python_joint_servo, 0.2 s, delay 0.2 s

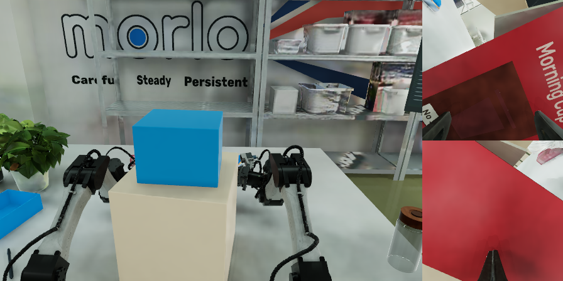R joints 2 143 84 80 -74 80, 513 -126 141, 22 97 10, 52 -3 -85, 0. L joints -2 150 95 80 77 -91, 533 126 123, 17 -98 9, -40 1 92, 93. Camera -493 -81 638, 94 1 -34, 2 -100 1
right.servo_j([0.040, 2.493, 1.469, 1.402, -1.292, 1.396])
right.gripper.move(0.000)
left.servo_j([-0.039, 2.626, 1.649, 1.395, 1.338, -1.581])
left.gripper.move(0.093)

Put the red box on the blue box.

right.servo_j([0.031, 2.507, 1.512, 1.440, -1.198, 1.399])
left.servo_j([-0.033, 2.628, 1.692, 1.465, 1.261, -1.568])
left.gripper.move(0.094)
